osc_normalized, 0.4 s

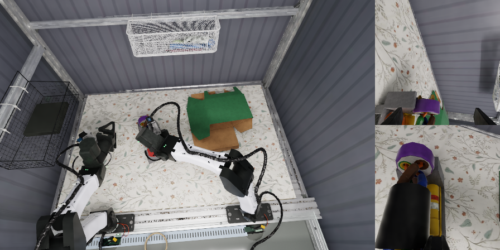R 342 82 161, 72 17 -68, 32 -94 10, 8. L 376 282 184, 95 -18 -26, 22 -22 95, 72. Camera -87 -37 962, 51 -2 -86, -7 -100 -1

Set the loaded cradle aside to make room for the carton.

[-0.101, -0.210, 0.077, -0.006, 0.000, -0.030, 1.00, 0.000, 0.000, 0.000, 0.000, 0.000, 0.000, -0.54]
